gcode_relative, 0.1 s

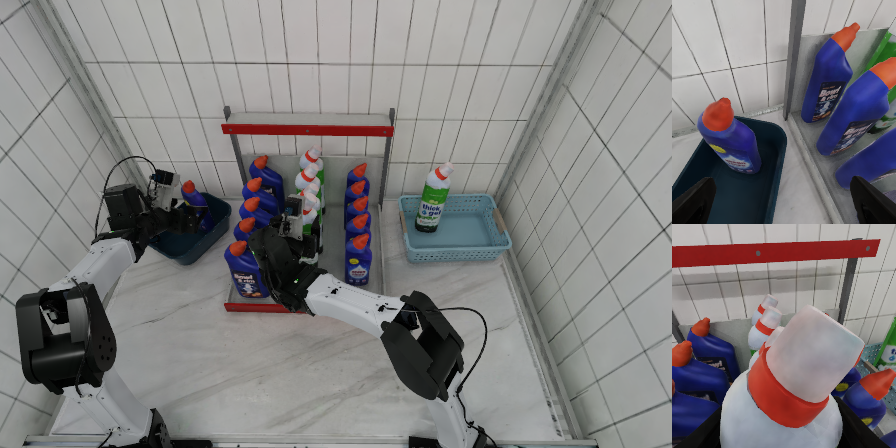R 440 24 267, 97 -21 -10, -22 -98 -4, 64. L 522 324 214, 84 -34 -42, -35 -93 6, 91. Camera -116 -57 900, 65 1 -76, 1 -100 0

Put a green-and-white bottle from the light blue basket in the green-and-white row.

T1 G91 G1 X2.4 Y1.5 Z-5.0 A0.0 B0.0 C0.0 S23.5
T2 G91 G1 X3.4 Y6.9 Z-5.1 A-0.1 B0.0 C-0.3 S91.9
